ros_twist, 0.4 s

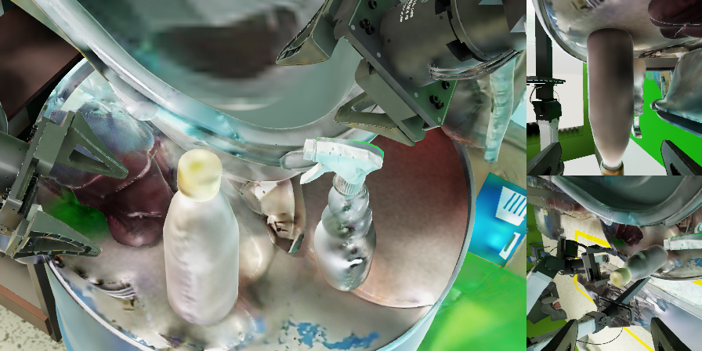R 288 -46 355, 17 60 -79, -11 -78 -61, 66. L 270 135 140, 3 -91 -41, 100 3 1, 91. Camera -116 -36 784, 58 3 -81, 18 -98 10

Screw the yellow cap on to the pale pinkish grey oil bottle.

right_twist: {linear: {x: 0.000, y: 0.000, z: 0.000}, angular: {x: 0.00, y: 0.00, z: 0.00}}
right_gripper: {position: 0.067}
left_twist: {linear: {x: -0.001, y: 0.008, z: 0.002}, angular: {x: 0.00, y: 0.00, z: 0.07}}
left_gripper: {position: 0.092}
